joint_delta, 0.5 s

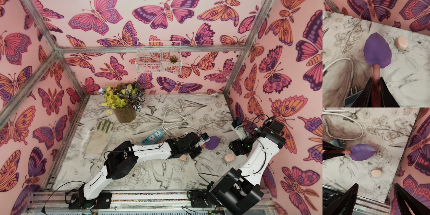R joints -47 72 68 -72 -21 -66, 210 -440 186, 42 9 -90, 36 -93 8, 78. L joints -68 135 104 -8 0 -1, 247 -280 73, 31 -71 -63, -92 -40 0, 18. Camera -120 -58 888, 63 0 -77, -1 -100 -1

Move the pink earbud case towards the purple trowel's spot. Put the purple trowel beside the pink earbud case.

R502501521456465529501 L489654707453504503482
